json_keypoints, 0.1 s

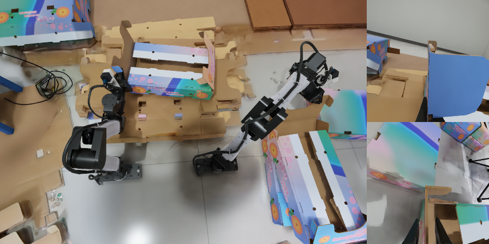R 205 -659 241, -30 -73 -61, -87 -5 50, 19. L 406 178 245, 98 -11 15, -14 -96 25, 3. Camera -151 -29 1017, 36 -6 -93, -8 -100 3
{"right": {"points": [241.8, -570.4, 314.2, 222.1, -657.6, 231.8, 188.3, -659.6, 251.1]}, "left": {"points": [287.6, 190.9, 227.0, 403.9, 166.8, 247.9, 407.2, 188.9, 242.2]}}

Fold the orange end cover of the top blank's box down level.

{"right": {"points": [240.5, -573.7, 310.0, 218.9, -659.7, 227.5, 190.6, -661.8, 243.6]}, "left": {"points": [287.6, 190.8, 227.0, 404.1, 168.4, 247.7, 407.0, 187.5, 242.8]}}
